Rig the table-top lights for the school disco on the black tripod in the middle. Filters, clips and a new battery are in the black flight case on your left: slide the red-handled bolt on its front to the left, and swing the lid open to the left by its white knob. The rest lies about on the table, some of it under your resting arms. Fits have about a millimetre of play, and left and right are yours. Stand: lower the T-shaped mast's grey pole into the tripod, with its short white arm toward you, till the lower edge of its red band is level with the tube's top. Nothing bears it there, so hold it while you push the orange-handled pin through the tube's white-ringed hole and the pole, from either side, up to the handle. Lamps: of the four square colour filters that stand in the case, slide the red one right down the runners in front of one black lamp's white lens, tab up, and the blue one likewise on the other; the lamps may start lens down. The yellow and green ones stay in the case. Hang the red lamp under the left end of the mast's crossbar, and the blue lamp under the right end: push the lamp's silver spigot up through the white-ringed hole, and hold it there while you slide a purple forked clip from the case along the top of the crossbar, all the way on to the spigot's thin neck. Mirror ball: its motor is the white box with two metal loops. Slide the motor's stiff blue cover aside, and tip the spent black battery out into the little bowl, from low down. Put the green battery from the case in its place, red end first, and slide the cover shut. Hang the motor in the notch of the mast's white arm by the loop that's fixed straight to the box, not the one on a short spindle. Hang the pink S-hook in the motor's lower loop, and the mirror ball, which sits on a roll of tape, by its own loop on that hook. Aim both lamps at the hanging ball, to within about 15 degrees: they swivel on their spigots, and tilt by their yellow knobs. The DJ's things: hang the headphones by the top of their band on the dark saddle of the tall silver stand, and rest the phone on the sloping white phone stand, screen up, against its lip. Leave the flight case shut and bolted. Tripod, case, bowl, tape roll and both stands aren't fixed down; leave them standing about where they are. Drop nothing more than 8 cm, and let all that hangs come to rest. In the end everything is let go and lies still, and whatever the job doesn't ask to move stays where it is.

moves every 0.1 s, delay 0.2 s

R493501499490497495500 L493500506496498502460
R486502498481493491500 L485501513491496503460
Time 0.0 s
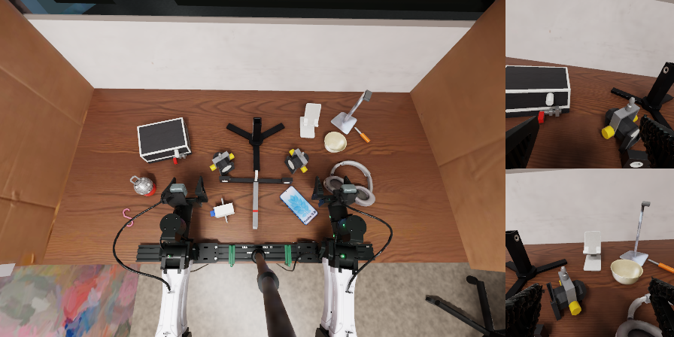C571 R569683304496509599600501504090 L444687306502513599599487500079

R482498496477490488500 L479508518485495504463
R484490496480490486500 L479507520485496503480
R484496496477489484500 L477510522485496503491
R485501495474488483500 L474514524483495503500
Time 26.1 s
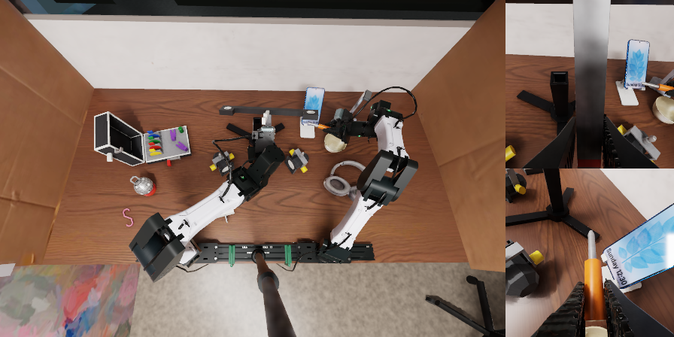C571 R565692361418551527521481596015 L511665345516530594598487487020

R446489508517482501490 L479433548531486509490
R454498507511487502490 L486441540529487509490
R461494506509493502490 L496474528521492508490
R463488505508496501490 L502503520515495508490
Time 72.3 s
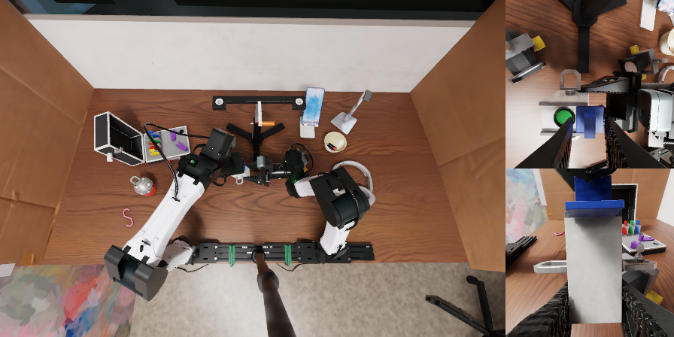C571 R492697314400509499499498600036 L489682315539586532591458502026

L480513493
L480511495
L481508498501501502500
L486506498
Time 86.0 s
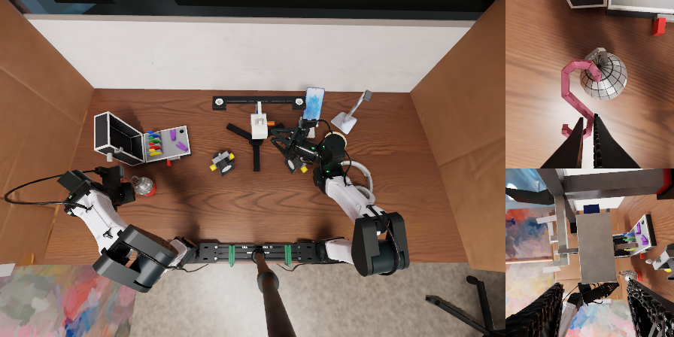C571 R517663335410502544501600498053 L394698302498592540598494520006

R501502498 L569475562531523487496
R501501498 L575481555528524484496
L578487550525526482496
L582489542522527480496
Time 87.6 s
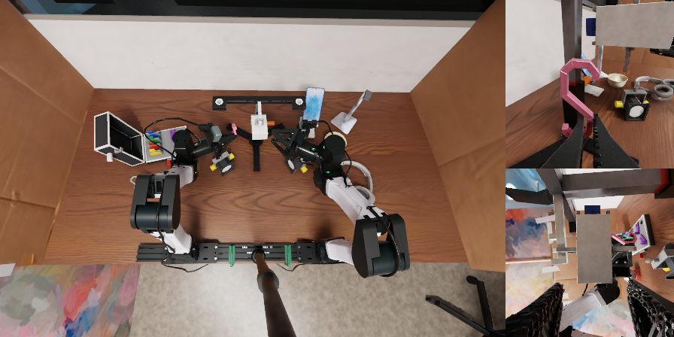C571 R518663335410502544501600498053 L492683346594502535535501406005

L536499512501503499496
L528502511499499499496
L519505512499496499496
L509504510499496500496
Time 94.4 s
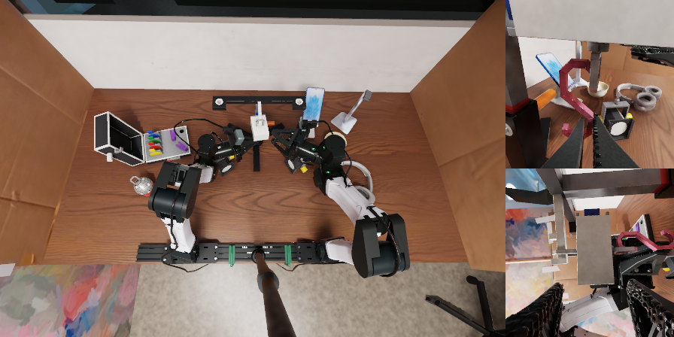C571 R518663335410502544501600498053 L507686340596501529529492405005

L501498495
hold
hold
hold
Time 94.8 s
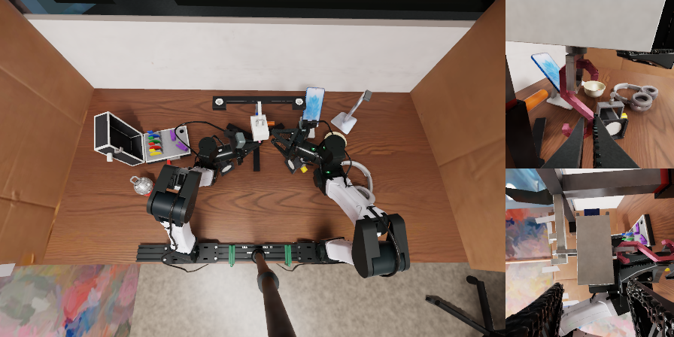C571 R518663335410502544501600498053 L508685339596501529529493405005

hold
L500504501501498501496
L500506501
L500507501500497501496
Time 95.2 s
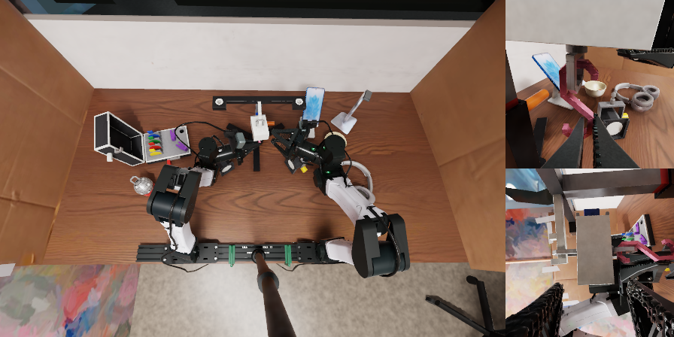C571 R518663335410502544501600498053 L508686339595501530530494405005

L499508501499496501496
L499507501499497501496
L500504502
L500502502
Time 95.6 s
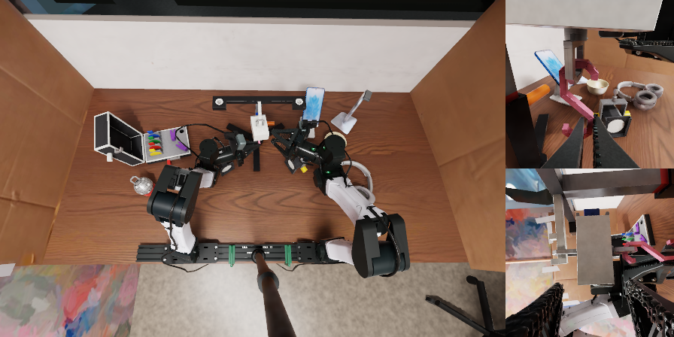C571 R518663335410502544501600498053 L507688339594502533533494406005

hold
hold
hold
L500501500500500500540
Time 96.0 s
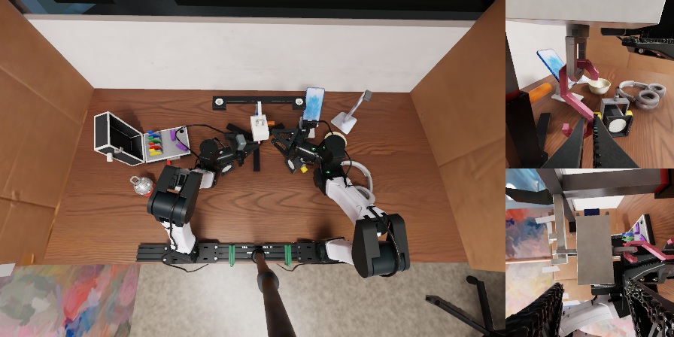C571 R518663335410502544501600498053 L507688339594502534534494406005

L500501500500500500540
L500501500500500500540
L500501500500500500540
L500501500500500500537
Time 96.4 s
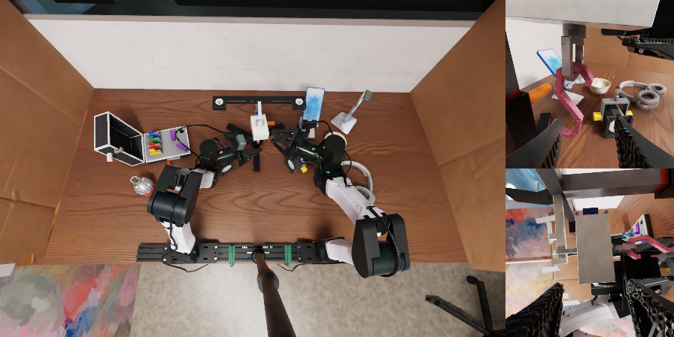C571 R518663335410502544501600498053 L507688339594502534534494406063

L500502500500500500517
hold
L500502500
L500502500
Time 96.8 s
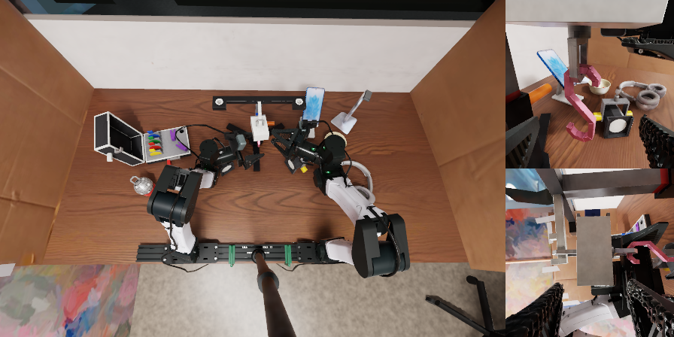C571 R518663335410502544501600498053 L507688339594502534534495406089

L500502500
L500502500
L500502500
L484502496
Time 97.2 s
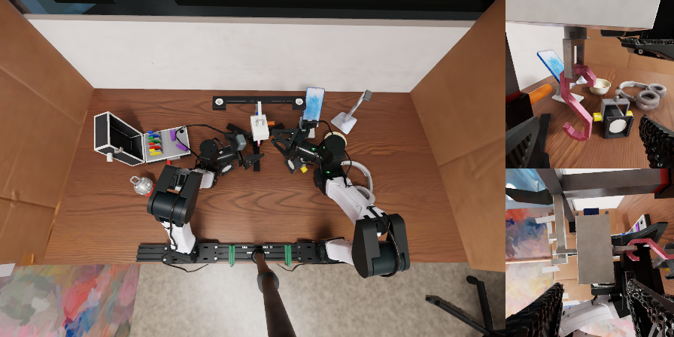C571 R518663335410502544501600498054 L507688339594502534534495406089

L469502492499500501500
L463494490500501503500
L465479488502503504500
L464466495504501507500
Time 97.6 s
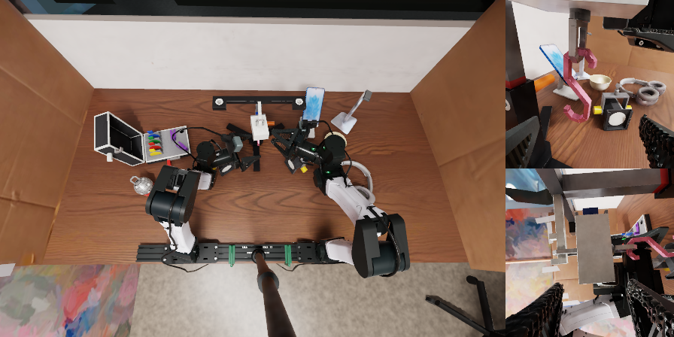C571 R518663335410502544501600498053 L500691338593506536536490407089

L458464503504498509500
L445474510502492511500
L436480513502487513500
L426491506498484513500
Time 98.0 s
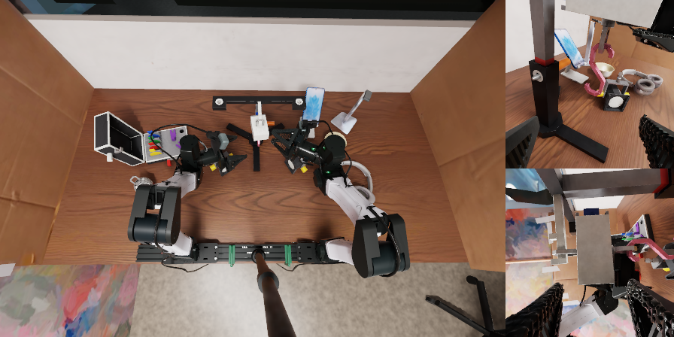C571 R518663335410502544501600498054 L486688338590520539543481412089

L419495502496483513500
L414496496494482513500
L413496491494481513500
L413496484493482512500
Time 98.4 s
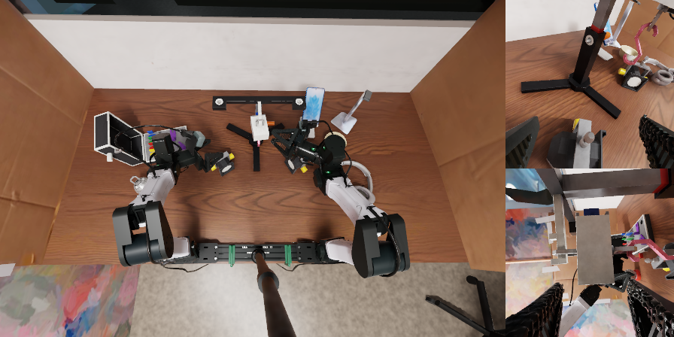C571 R518663335410502544501600498053 L460693335577540550563466430089

L413499479491482511500
L414496474491482511500
L415497469490483510500
L416495463489483510500
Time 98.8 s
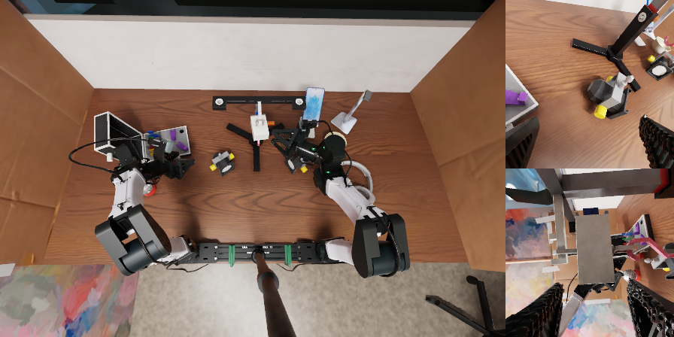C571 R518663335410502544501600498054 L432695326560556556580459455089

L417494460490484511500
L423492458491486512500
L428493458491488512500
L438493463492490512500
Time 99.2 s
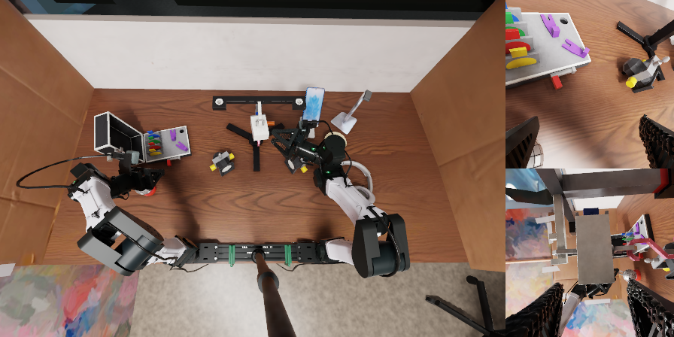C571 R518663335410502544501600498054 L402694310541571557590461484089

L445493467493492513500
L463505478495493510500
L476516487496493506500
L494523500497498502500
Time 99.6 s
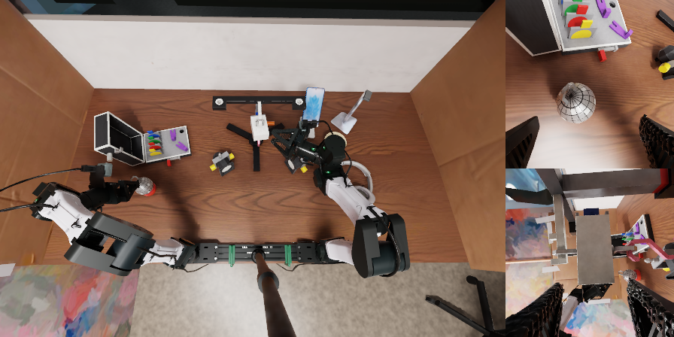C571 R518663335410502544501600498054 L387694300526579555596472495089

L509525506498500498500
L509517506499500496500
L508508504499499495500
L503502502500498496500
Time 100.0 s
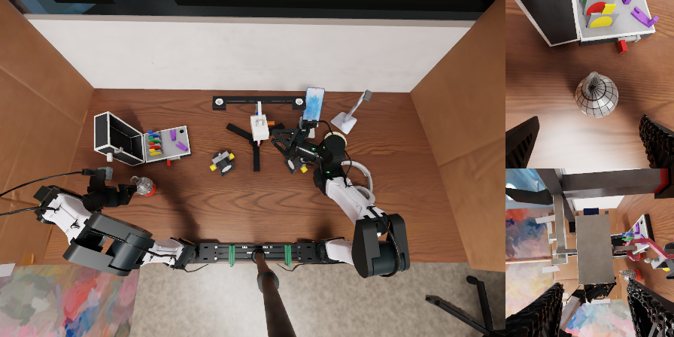C571 R518663335410502544501600498054 L387701301524581553597475494089

L502501501500498497500
L502501501501498497500
L502501502501498497500
L502500502501498497500
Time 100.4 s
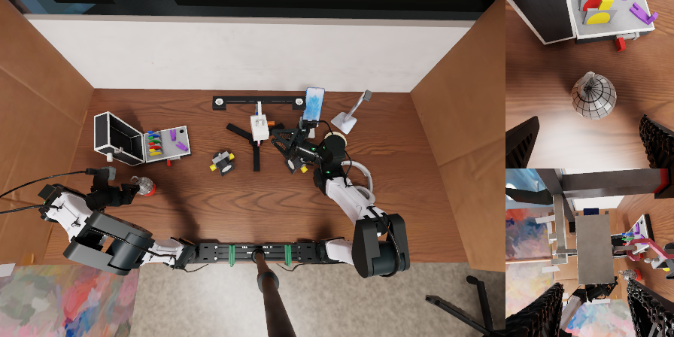C571 R518663335410502544501600498054 L387701301524582552597474495089

L501500502
L501499502
L501499502
hold
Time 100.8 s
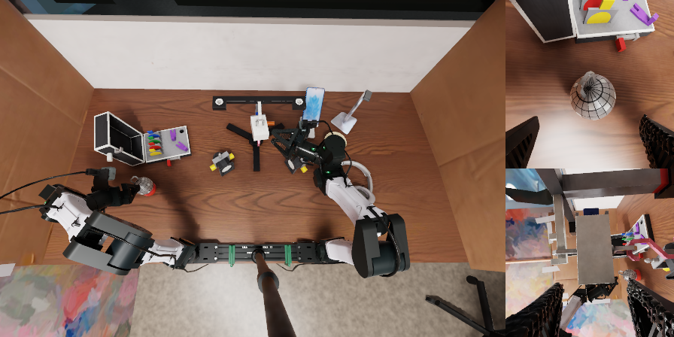C571 R518663335410502544501600498054 L387701301525581553596473497089

hold
hold
hold
L497504504495500493500
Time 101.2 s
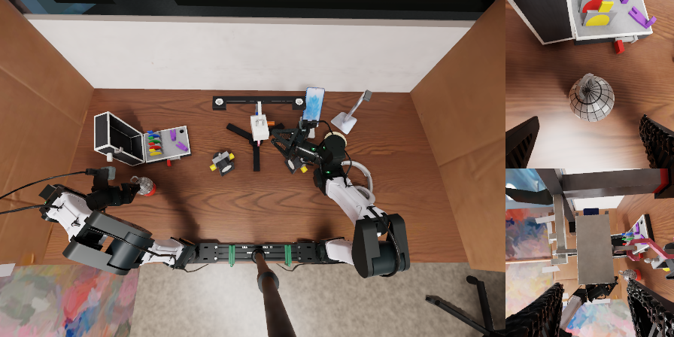C571 R518663335410502544501600498054 L387701301525581554596472497089

L494508508491499485500
L494514512490499484500
L495515512492499489500
L505518509495499494500
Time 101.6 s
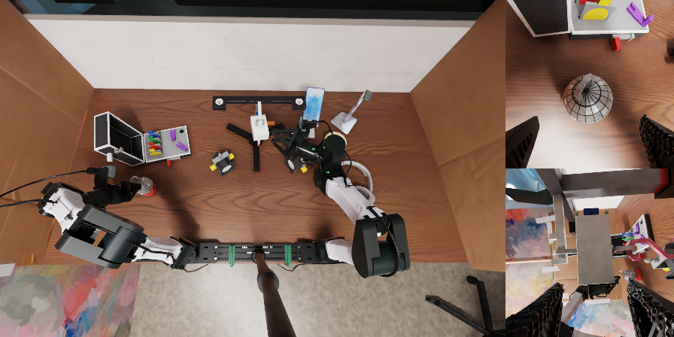C571 R518663335410502544501600498054 L387705303537580547591458499089

L510520507497499497500
L513521506498499498500
L515521505498499497500
L512520506
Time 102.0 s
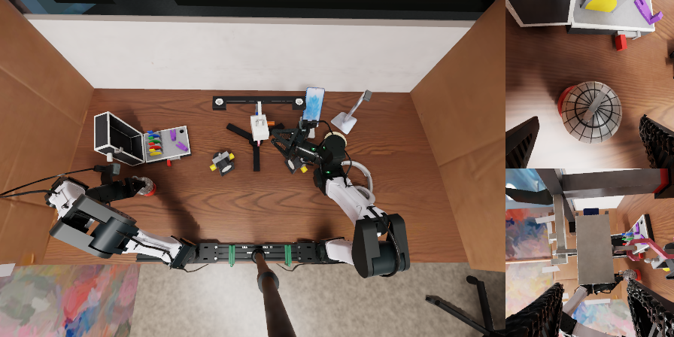C571 R518663335410502544501600498054 L391713306542579544588453501089

L512519505
L508512503
L505505501
hold
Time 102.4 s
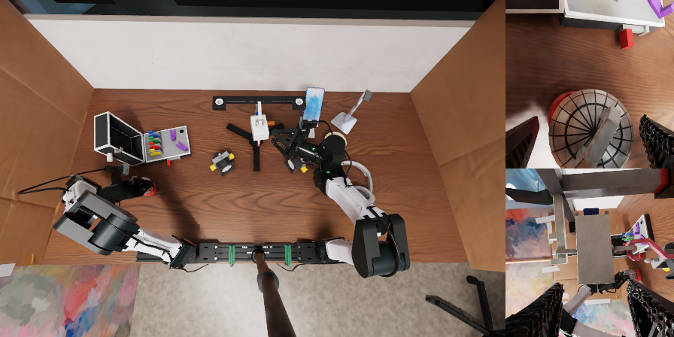C571 R518663335410502544501600498054 L394719308543579544587452502089

hold
hold
L500501500499500501460
L500501500499500501460
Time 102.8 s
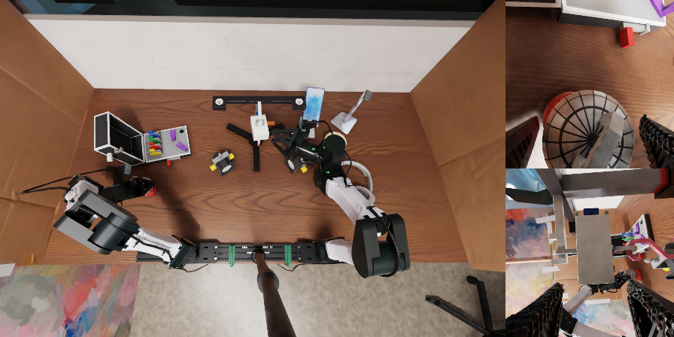C571 R518663335410502544501600498054 L394719308543579544587451503089

L500500499499501500460
L500500499499501500460
L500500499499501501460
hold
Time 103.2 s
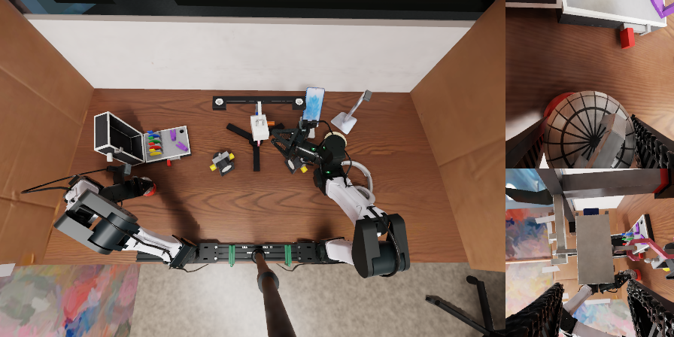C571 R518663335410502544501600498054 L394719308543579544587451503070

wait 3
L499500500500500501522
L499500500500500501522
L499500499500500501518
L499501499
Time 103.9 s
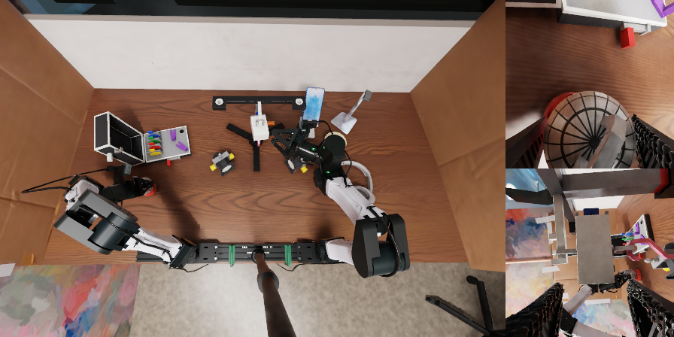C571 R518663335410502544501600498054 L395719308543580543587452503089

hold
hold
hold
hold
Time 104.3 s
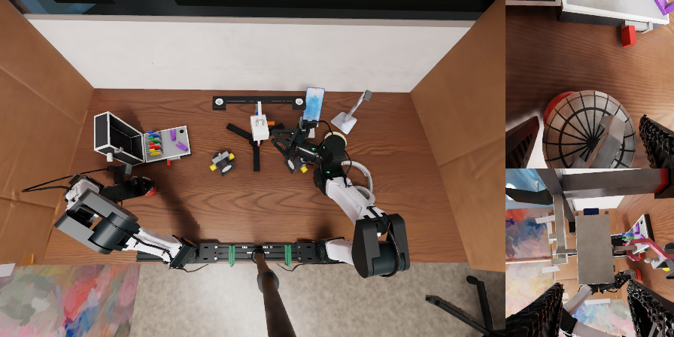C571 R518663335410502544501600498054 L394719308542580542588452503089

L498494501507501509500
L496489503514503519500
L498485502517504524500
L498483502518504526500
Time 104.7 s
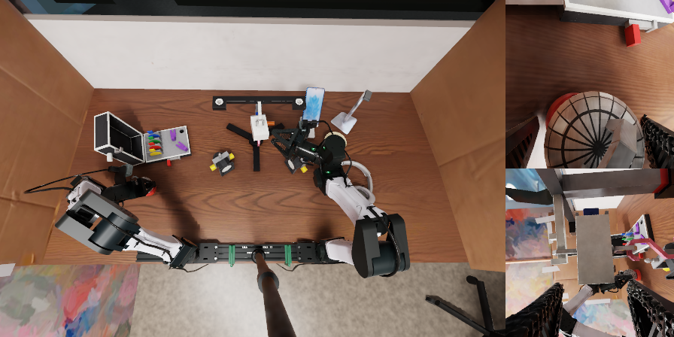C571 R518663335410502544501600498054 L394721308536581547591459500089

L500489500517504524500
L501493498515503522500
L502494498515503522500
L502493499515504522500
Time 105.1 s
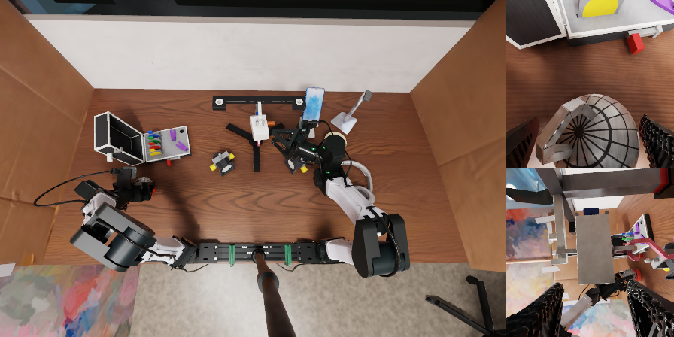C571 R518663335410502544501600498054 L392719309513577562599490492089

L502493499515503522500
L501494499515503522500
L503498497513502518500
L505503497511502514500
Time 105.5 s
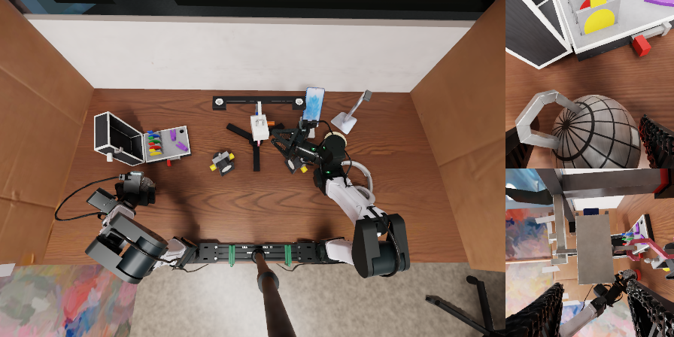C571 R518663335410502544501600498054 L392718310493563577597523490089

L504502497507502508500
L503503497502501502500
L501502498
hold
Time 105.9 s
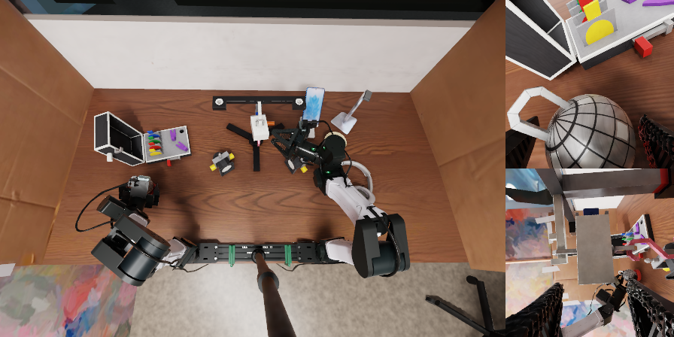C571 R518663335410502544501600498054 L393718309488556582594533491089

hold
L499500499500501500460
L499500499500501500460
L500500500500501500460
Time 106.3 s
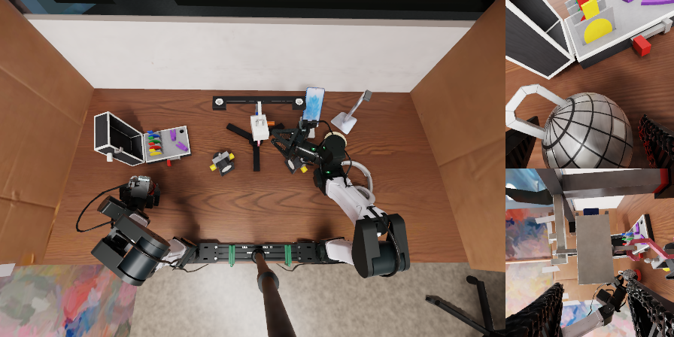C571 R518663335410502544501600498054 L393718309488556582594533491069

L500500500500500500460
L500500500500500500460
hold
hold
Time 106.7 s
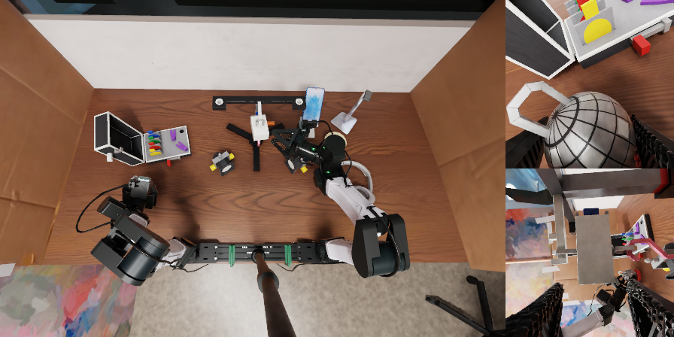C571 R518663335410502544501600498054 L393718309488556582594533491070

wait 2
L496481503502500502490
L493462506503500504490
L496451507503501505490
L495442511506502509490
L510455513505505509490
L528474513503507506490
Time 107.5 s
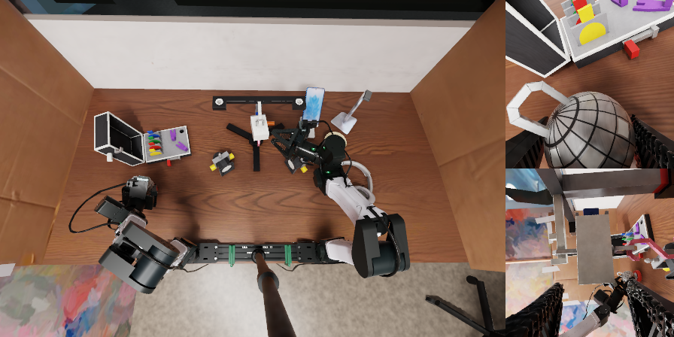C571 R518663335410502544501600498054 L395712308491559580595529490070

L546479524505513508490
L556479531508517510490
L563473537512521512490
L565468539515522512490
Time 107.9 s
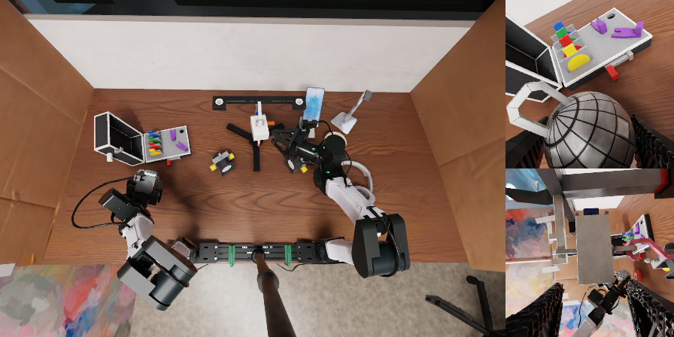C571 R518663335410502544501600498054 L412705316501555584588538473070

L568467536517521510490
L569468533517520508490
L570463528518519506490
L570458527519518504490
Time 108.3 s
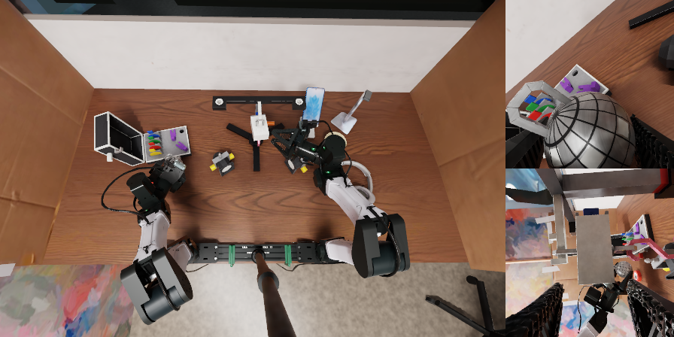C571 R518663335410502544501600498054 L437696328522540589572555457070

L571455525520517501490
L571451525521516499490
L567454522519513497490
L564459521516512496490
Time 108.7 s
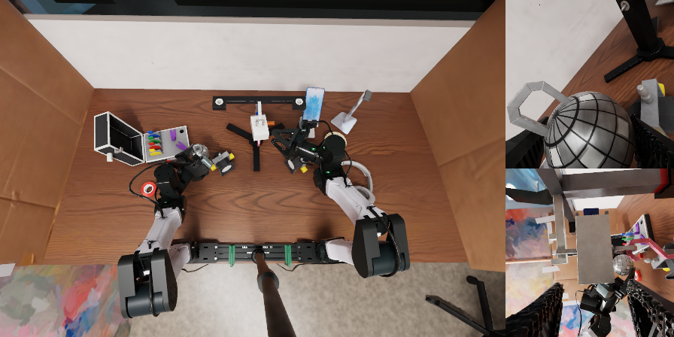C571 R518663335410502544501600498054 L460688333542526587559565452070

L554473519511508495490
L546483519508506495490
L536493520505502495490
L530499522503500495490
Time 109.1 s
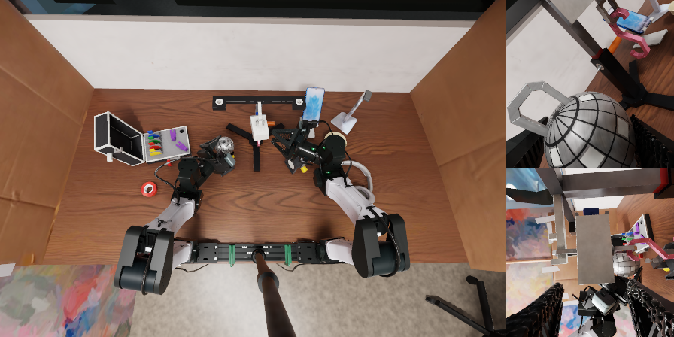C571 R518663335410502544501600498054 L481685337557517580552568449070

L523511525500498496490
L519520527498496497490
L513521526497494498490
L510517525497493498490
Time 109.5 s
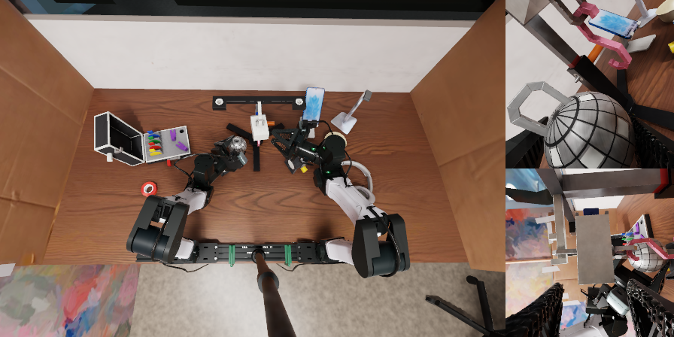C571 R518663335410502544501600498054 L490695342560521577550566443070

L518502523500494498490
L528492522503495497490
L529489516504496497490
L523491511503496498490
